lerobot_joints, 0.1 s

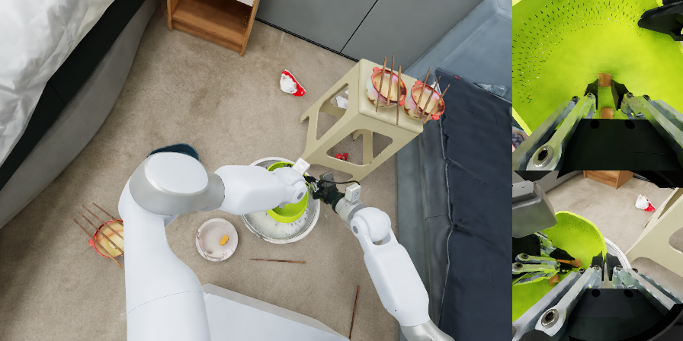R joints -31 70 -15 75 26 -36 -12, 627 23 227, 56 53 -64, 69 -73 0, 9. L joints -9 -59 78 -78 -112 25 -29, 582 76 172, 38 -22 -90, -34 -94 8, 23. Camera 194 302 1025, 43 -11 -90, 29 -92 26
{"right_j1.pos": -30.7, "right_j2.pos": 70.1, "right_j3.pos": -14.7, "right_j4.pos": 75.1, "right_j5.pos": 26.3, "right_j6.pos": -35.5, "right_j7.pos": -12.4, "right_grip.pos": 9, "left_j1.pos": -9.1, "left_j2.pos": -59.2, "left_j3.pos": 77.7, "left_j4.pos": -77.5, "left_j5.pos": -111.9, "left_j6.pos": 24.7, "left_j7.pos": -28.6, "left_grip.pos": 23}

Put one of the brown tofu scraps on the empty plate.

{"right_j1.pos": -30.7, "right_j2.pos": 70.1, "right_j3.pos": -14.7, "right_j4.pos": 75.1, "right_j5.pos": 26.3, "right_j6.pos": -35.5, "right_j7.pos": -12.4, "right_grip.pos": 0, "left_j1.pos": -12.6, "left_j2.pos": -53.6, "left_j3.pos": 76.6, "left_j4.pos": -86.9, "left_j5.pos": -114.6, "left_j6.pos": 26.1, "left_j7.pos": -33.2, "left_grip.pos": 17}
